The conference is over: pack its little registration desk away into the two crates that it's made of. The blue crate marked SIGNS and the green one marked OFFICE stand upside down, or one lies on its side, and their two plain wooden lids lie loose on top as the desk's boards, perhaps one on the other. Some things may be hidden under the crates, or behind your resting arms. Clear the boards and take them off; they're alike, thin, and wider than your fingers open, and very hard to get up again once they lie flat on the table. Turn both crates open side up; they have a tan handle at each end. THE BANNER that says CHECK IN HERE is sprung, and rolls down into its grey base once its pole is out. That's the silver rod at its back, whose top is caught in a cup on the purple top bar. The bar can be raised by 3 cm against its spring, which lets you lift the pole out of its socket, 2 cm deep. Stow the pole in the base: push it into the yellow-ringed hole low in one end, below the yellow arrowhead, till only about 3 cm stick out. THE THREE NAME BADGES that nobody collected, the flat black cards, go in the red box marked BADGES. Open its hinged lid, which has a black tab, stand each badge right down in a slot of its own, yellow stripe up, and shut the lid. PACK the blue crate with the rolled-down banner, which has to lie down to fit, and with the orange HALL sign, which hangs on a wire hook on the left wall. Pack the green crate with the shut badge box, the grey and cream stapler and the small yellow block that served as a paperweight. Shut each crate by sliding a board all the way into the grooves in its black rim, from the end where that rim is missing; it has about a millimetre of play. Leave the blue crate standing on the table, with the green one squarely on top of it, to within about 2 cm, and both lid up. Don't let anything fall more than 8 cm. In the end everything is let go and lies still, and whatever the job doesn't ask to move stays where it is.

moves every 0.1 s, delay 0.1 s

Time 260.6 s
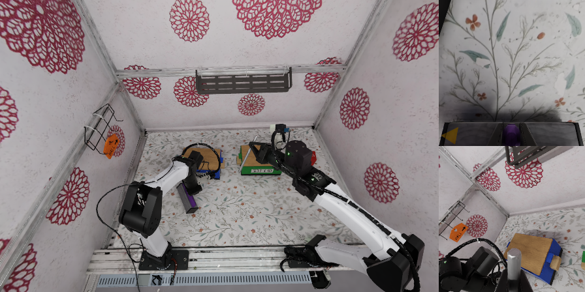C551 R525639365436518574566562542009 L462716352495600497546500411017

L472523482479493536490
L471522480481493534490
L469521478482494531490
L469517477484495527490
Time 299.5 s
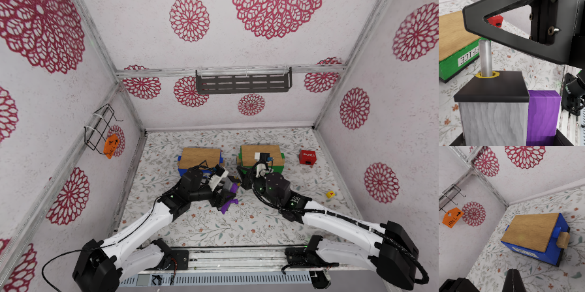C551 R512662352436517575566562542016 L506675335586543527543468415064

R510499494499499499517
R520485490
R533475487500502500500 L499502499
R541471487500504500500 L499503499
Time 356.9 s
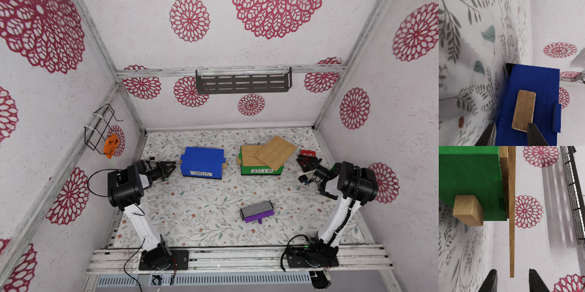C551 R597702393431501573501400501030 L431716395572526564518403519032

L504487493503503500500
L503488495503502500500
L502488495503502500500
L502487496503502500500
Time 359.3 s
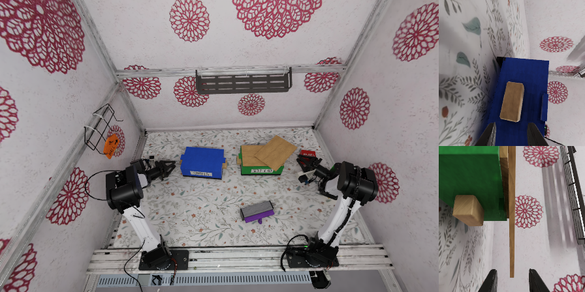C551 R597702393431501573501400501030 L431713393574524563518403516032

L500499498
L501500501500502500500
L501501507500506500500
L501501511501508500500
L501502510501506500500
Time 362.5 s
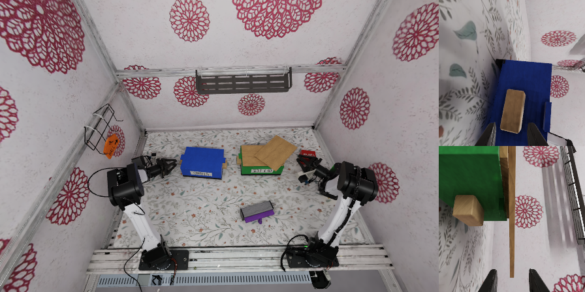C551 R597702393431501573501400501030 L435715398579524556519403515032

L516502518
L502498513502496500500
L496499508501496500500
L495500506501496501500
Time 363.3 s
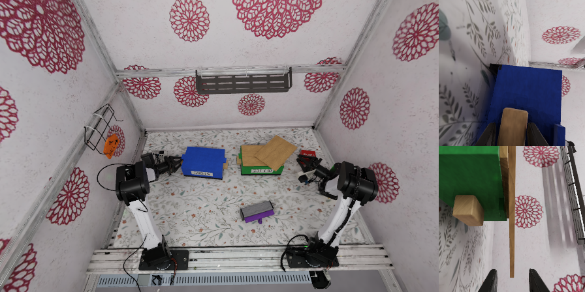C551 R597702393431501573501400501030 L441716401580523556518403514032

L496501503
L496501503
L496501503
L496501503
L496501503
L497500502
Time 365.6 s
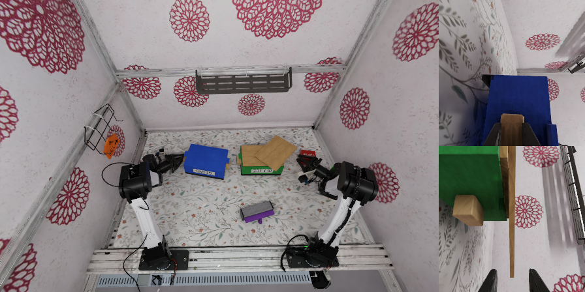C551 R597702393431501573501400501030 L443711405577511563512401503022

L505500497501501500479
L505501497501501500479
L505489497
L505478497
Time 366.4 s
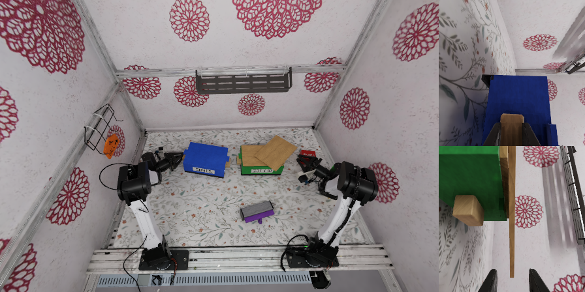C551 R597702393431501573501400501030 L443703405577511563512401503022

L505451497
L505452498
L505450498
L505448498
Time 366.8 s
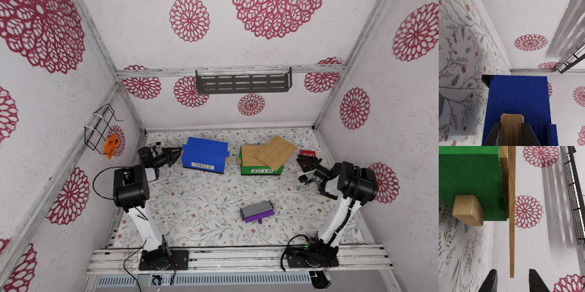C551 R597702393431501573501400501030 L443693405577512563512401504022

L505458498
L505470498
L505481498
L505485498
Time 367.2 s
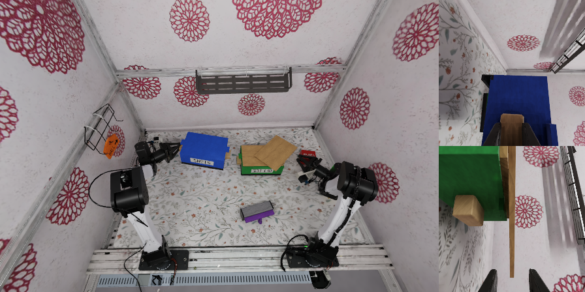C551 R597702393431501573501400501030 L443687405577512563512401504022

L505483498
L505482498
L505481498503501500490
L505481498503501500490
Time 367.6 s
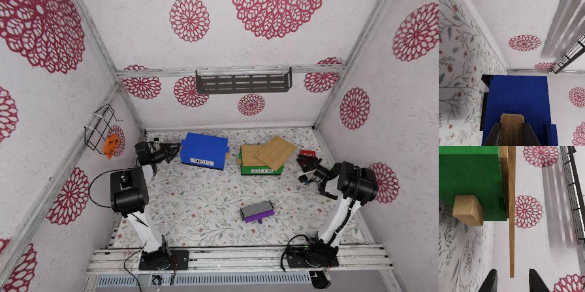C551 R597702393431501573501400501030 L443687405577513563512401505022

L505481498503501500490
L505481498503502500490
L505481498503502500490
L505481498504502500490
L505481498504502500490
L505481498504502500490
L505481498504502501490
L505481498504502501490
L505481498504502500490
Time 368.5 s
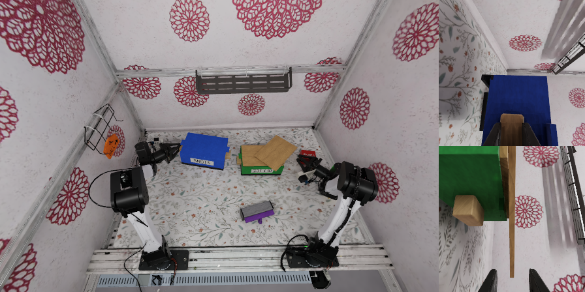C551 R597702393431501573501400501030 L443687405577513563512401506022

L505480498504502501490
L505480498504502501490
L505480499505502501490
L505479499505502501490
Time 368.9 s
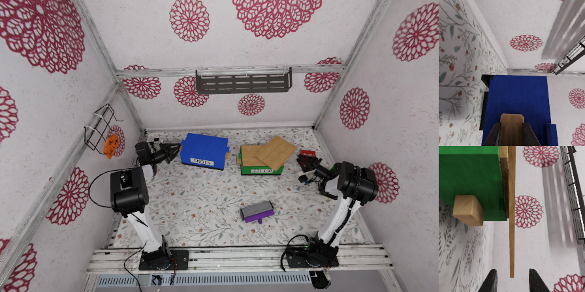C551 R597702393431501573501400501030 L443688404577513563511401507022

L505479499505502501490
L505479499505502501490
L505479499505502501490
L505479499505502501490
L505455495505502501490
L504432490505501501490
L502415486505501501490
L501413484503501500490
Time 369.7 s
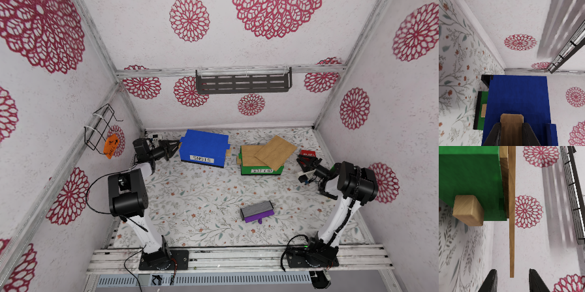C551 R597702393431501573501400501030 L444672403577511563513401501022

L500424484
L501437484494501498490
L502450487493499500490
L502456489495498502490
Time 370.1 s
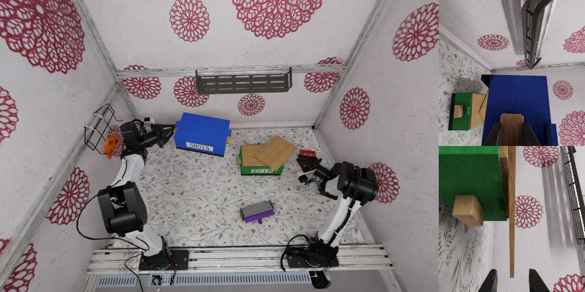C551 R597702393431501573501400501030 L445643400577509563515401496022

L505473498500494510490
L508488507505491516490
L511506515509487523490
L512515520512486528490
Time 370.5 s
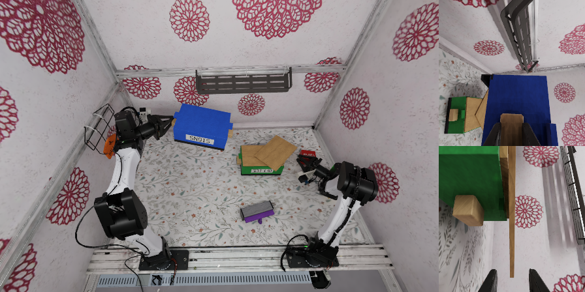C551 R597702393431501573501400501030 L447637401572515568527404493022

L507515521514484533490
L502512521516483536490
L499508519516484538490
L497504517517484539490
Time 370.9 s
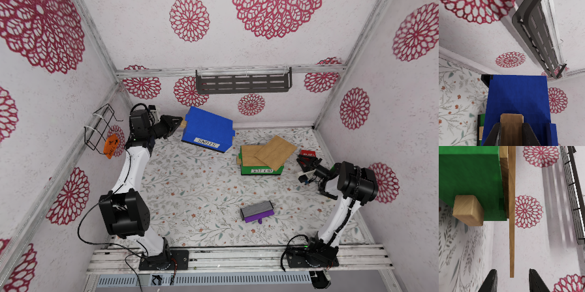C551 R597702393431501573501400501030 L453645407557528577556418488022

L495501514516485540490
L494498512516486540490
L493496509514487541490
L492494507513487542490
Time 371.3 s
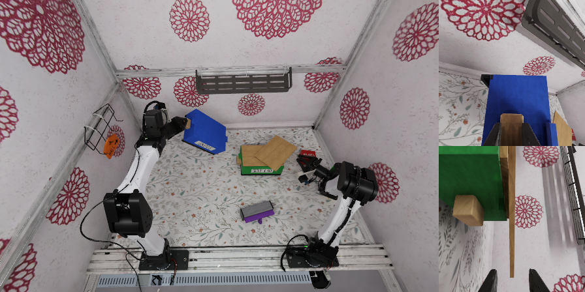C551 R597702393431501573501400501030 L455649411538537585583446486022

L491491504512488542490
L490488502511488542490
L489485499510488543490
L488484497509488543490
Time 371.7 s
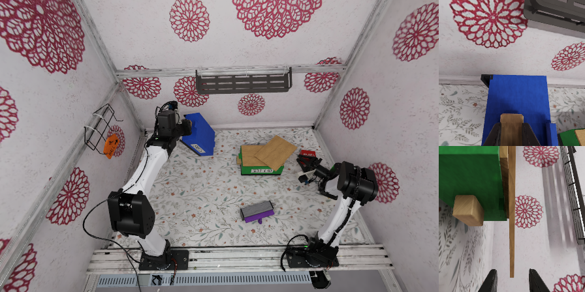C551 R597702393431501573501400501030 L457652411517542589598484489022

L488482494508489543490
L487480491506488543490
L486478488505488543490
L485477486504488543490
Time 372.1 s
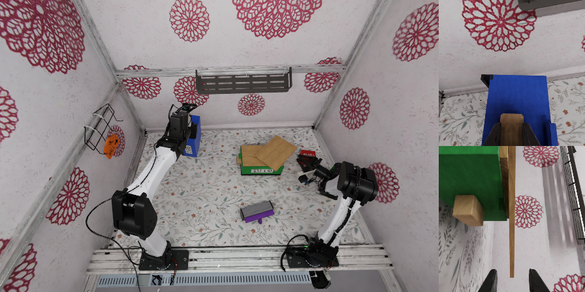C551 R597702393431501573501400501030 L458652409495542591597525493022

L485475483502488543490
L484474480501487542490
L485472477499486542490
L485471475498486542490
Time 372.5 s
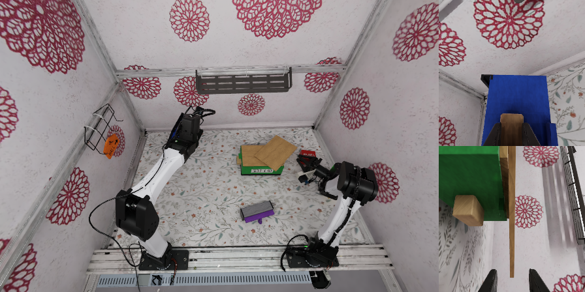C551 R597702393431501573501400501030 L458650404475537589579561497022

L485470472497485542490
L484471470495484542490
L483472467493482541490
L483472465492481541490
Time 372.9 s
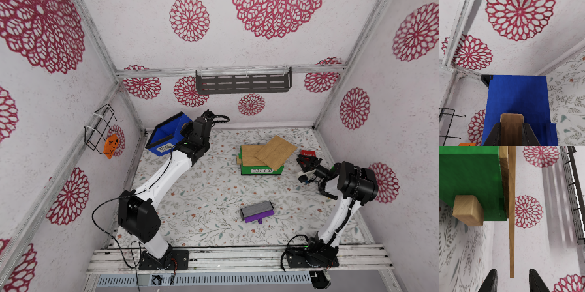C551 R597702393431501573501400501030 L459644397454526585547588498022

L483483469493482536490
L484496473492483533490
L486521481494486525490
L489540488496488518490
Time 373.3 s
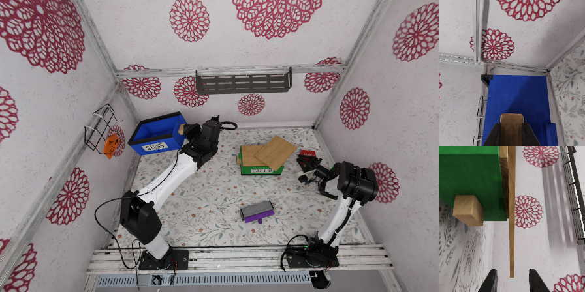C551 R597702393431501573501400501030 L458643391441517579522597495022

L492555496498491511490
L494559501502493506490
L497565506503494504490
L499573509503495503490
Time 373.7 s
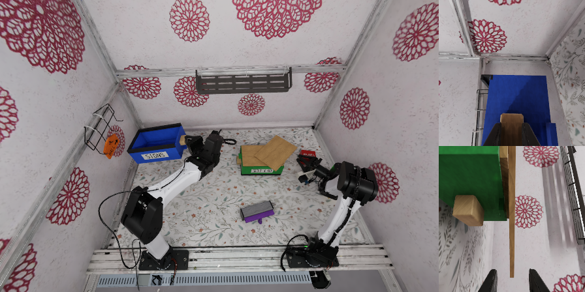C551 R597702393431501573501400501030 L457663391437515576514599492022

L499573509503495502490
L499571508504495501490
L498569507504496500490
L496570506505495500490
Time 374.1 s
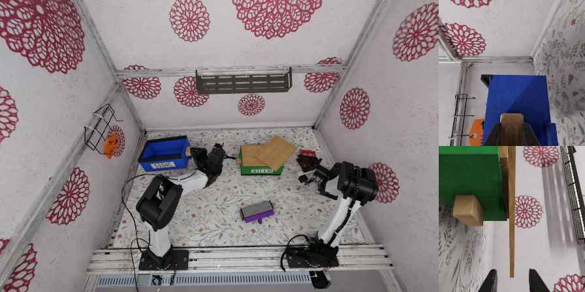C551 R597702393431501573501400501030 L459687394437515576513599491022

L494547502504495500490
L492524499504495501490
L490503497504495501490
L490498496503495501490
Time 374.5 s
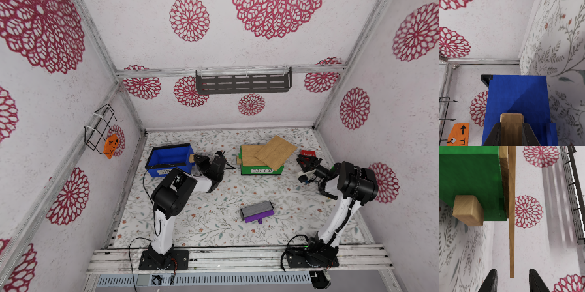C551 R597702393431501573501400501030 L460699396438514577514599494022

L489502494501495502490
L488504494499495503490
L488504494499495503490
L488505494499495503490
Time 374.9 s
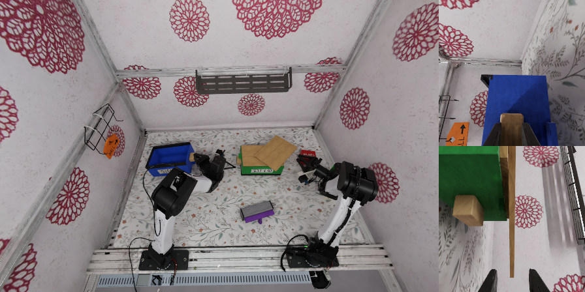C551 R597702393431501573501400501030 L460698396438513577515599496022

L489505493499495503490
L489505493499495503490
L489505493498495504490
L489505493498495504490
L489505493498495504490
L489505493499495503490
L489505493499495503490
L490505494499496503490
L491504495499496503490
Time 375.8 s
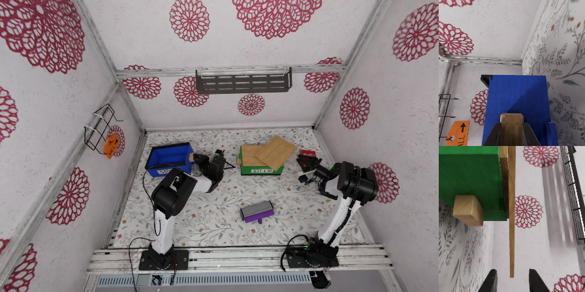C551 R597702393431501573501400501030 L459698396437513576515599496022

L492504495498496503490
L492505495498497503490
L492505495498497503490
L492505495498497503490
L492505495498497503490
L492505495498497503490
L492505495499497503490
L492505495499497502490
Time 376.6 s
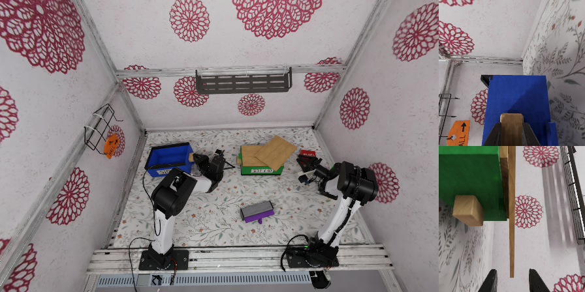C551 R597702393431501573501400501030 L459698396436512576514599496022

L497513495500496503490
L504530494501495504490
L508538493502494504490
L505532494501495504490
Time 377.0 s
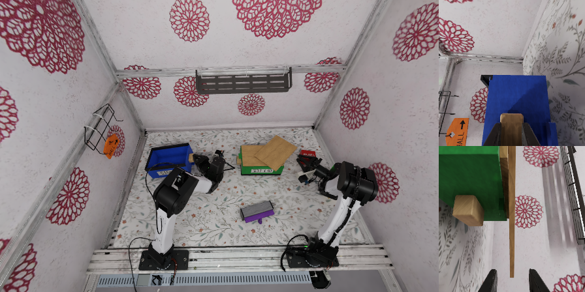C551 R597702393431501573501400501030 L459704395434511575513599497022

L504513495502496502490
L501498498504497499490
L500498499503497499490
L498500498502497500490
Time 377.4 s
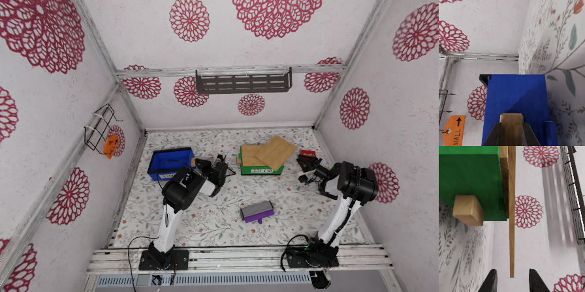C551 R597702393431501573501400501030 L461707395433509574511599497022

L498501498501497500490
L498501497
L498502497
L498502497
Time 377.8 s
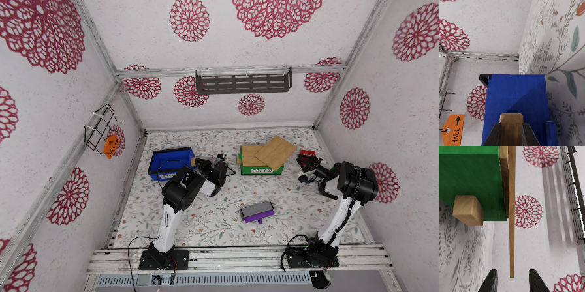C551 R597702393431501573501400501030 L461707395433509574512599499022

L498502497
L498502497
L498502497
L498502497
L498502498
L499502498
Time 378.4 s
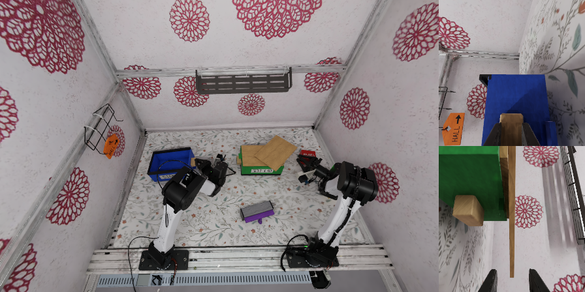C551 R597702393431501573501400501030 L460707394432509573512599499021

L500502499
L500502499
L500502500
L501502500
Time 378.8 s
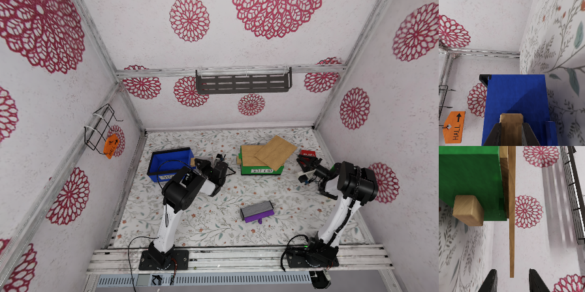C551 R597702393431501573501400501031 L460707394431508572512599500021

L501502500
L501503500
L500503499
L500503499
L500503499
L500503499
L500503499
L501507499497501500505
L503511499495501499500
L504513499493502499514
L505514499493502497509
L505514498493503496512
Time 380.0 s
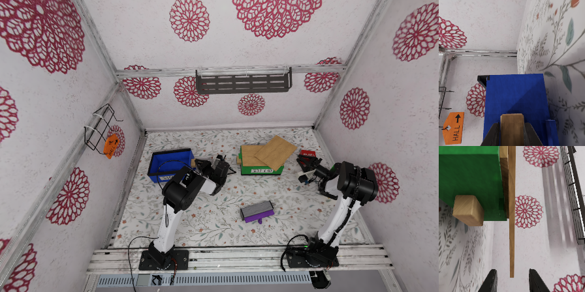C551 R597702393431501573501400501031 L461710394431512571511599494032

L505514499493503496506
L505512499493503495512
L506511500494503495508
L505508500495502495500
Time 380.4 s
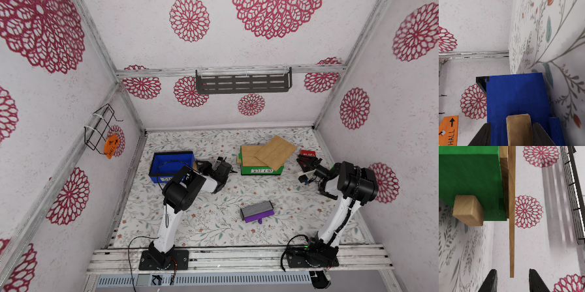C551 R597702393431501573501400501031 L461713393432518571512598487044

L505509499495502495508
L505510499495503495508
L504510498495503496500
L503508499496502497500
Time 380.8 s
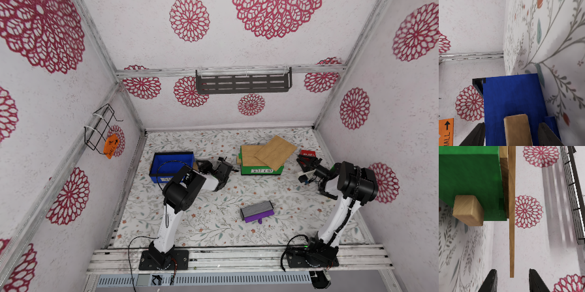C551 R597702393431501573501400501031 L462715393433522571514598484052

L503506500497502497500
L503504500498502497500
L503504500498502497500
L503504500499502497500
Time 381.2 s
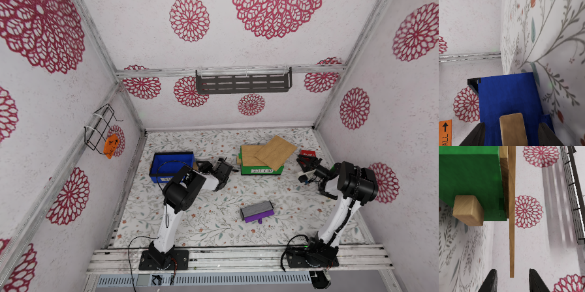C551 R597702393431501573501400501031 L462715393433523571515597482052

L503503500499502497500
L503503501499502497500
L503503501499502497500
L503503501499502497500
L503503501499502497500
L503503500499502497500
L502502500
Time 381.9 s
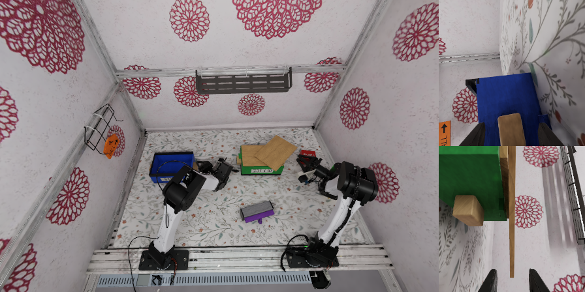C551 R597702393431501573501400501031 L463716393434524571516597482052

hold
hold
hold
hold
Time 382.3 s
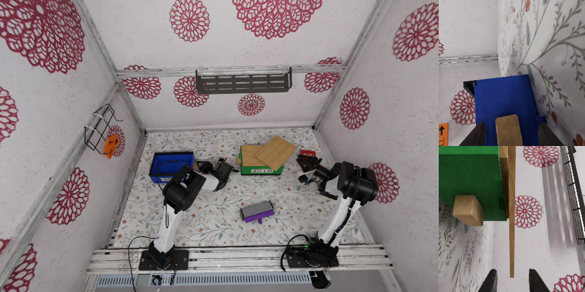C551 R597702393431501573501400501031 L463716393434525571516597481052

L506498492
L513495485
L518492480
L520487478
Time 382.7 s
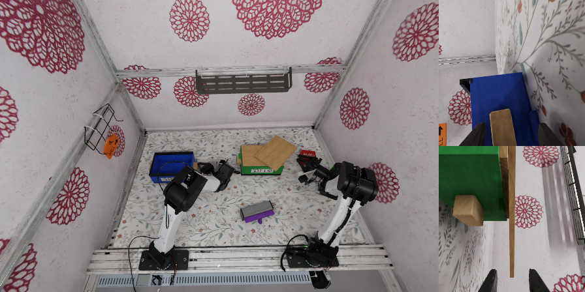C551 R597702393431501573501400501031 L467718389436527572517596478052

L515474479502497500500
L510464479502496501500
L502445484502496502500
L495430489502497503500
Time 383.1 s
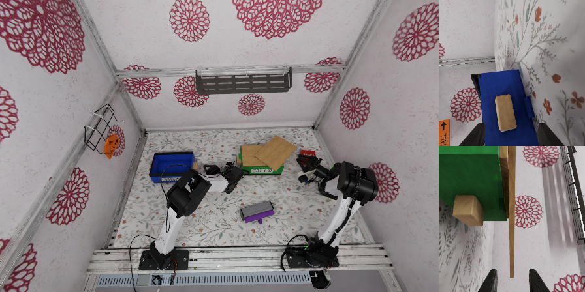C551 R597702393431501573501400501031 L475711384437529572520596479052

L494426489499498503500
L498429487497500502500
L508446478490503499505
L516463469484506496505
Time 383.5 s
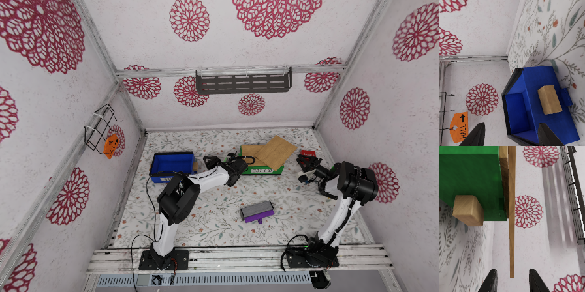C551 R597702393431501573501400501031 L476689383438530573523595480054

L529482457476510492509
L535493450471512488506
L539500444468513485509
L541503442466514483506
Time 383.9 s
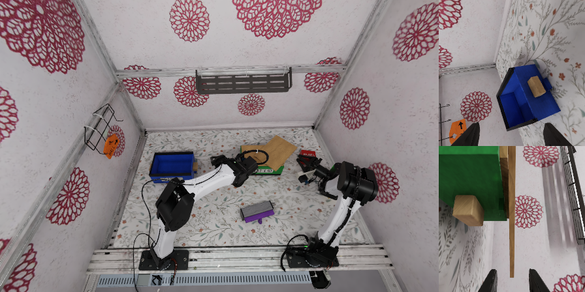C551 R597702393431501573501400501031 L490684370454553571531585457064

L542503440466514482509
L543503440465514482507
L545503439465514482510
L546503439465515481506
